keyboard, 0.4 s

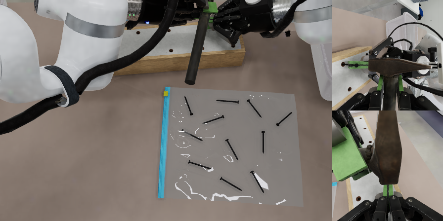R 90 777 608, -85 50 19, 22 0 97, 2. L 87 699 580, 87 43 24, 46 -88 -12, 23. Camera 854, 0 89 45, 100 0 0

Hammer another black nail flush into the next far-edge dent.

R> d2 r3 s1 z16 L> d5 r5 s1 x23
